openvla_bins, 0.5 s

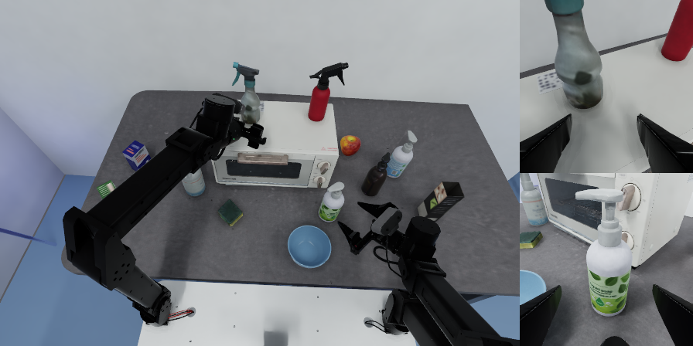R 256 115 824, -63 -44 64, 76 -54 37, 88. L -35 -129 795, 39 -33 86, 88 39 -26, 62. Camera 845, 1 -56 -83

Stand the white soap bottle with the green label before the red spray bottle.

106 112 151 128 117 111 243 128 128 128 128 128 128 174
